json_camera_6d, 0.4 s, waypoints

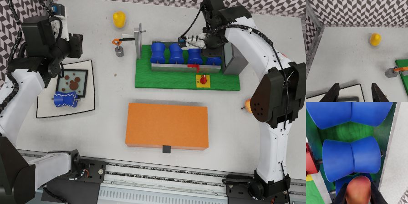R 200 -195 833, 0 11 99, 3 -99 11, 31. L -257 -209 709, 8 -57 82, 99 10 -3, 46. Camera 799, 1 -33 -94
{"right": {"position": [0.200, -0.195, 0.833], "rotation": [-1.000, -0.030, 0.008, 0.031, -0.994, 0.107], "gripper": 0.031}, "left": {"position": [-0.257, -0.209, 0.709], "rotation": [0.066, -0.817, -0.572, 0.995, 0.099, -0.026], "gripper": 0.046}}

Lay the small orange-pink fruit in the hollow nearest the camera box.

{"right": {"position": [0.202, -0.192, 0.841], "rotation": [-0.999, -0.034, -0.004, 0.034, -0.992, 0.122], "gripper": 0.000}, "left": {"position": [-0.257, -0.209, 0.709], "rotation": [0.076, -0.820, -0.567, 0.993, 0.111, -0.027], "gripper": 0.046}}
